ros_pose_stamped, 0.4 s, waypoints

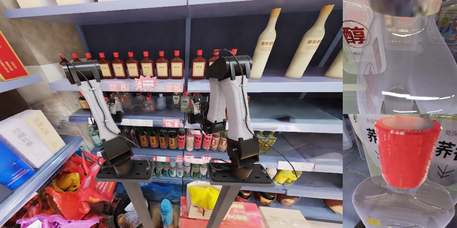R 376 -79 22, 90 32 -29, 33 -94 0, 60. L 376 395 22, 95 0 -31, 0 -100 -1, 31. Camera -257 6 420, 84 6 -53, 5 -100 -3
right_pose: {position: {x: 0.3764, y: -0.0791, z: 0.0221}, orientation: {x: -0.790, y: -0.137, z: -0.589, w: 0.099}}
right_gripper: {position: 0.0605}
left_pose: {position: {x: 0.3760, y: 0.3946, z: 0.0217}, orientation: {x: -0.810, y: 0.002, z: -0.586, w: 0.002}}
left_gripper: {position: 0.0307}

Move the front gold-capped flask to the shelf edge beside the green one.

right_pose: {position: {x: 0.3764, y: -0.0792, z: 0.0221}, orientation: {x: -0.790, y: -0.137, z: -0.589, w: 0.099}}
right_gripper: {position: 0.0508}
left_pose: {position: {x: 0.3782, y: 0.3839, z: 0.0214}, orientation: {x: -0.804, y: 0.021, z: -0.594, w: -0.022}}
left_gripper: {position: 0.0452}
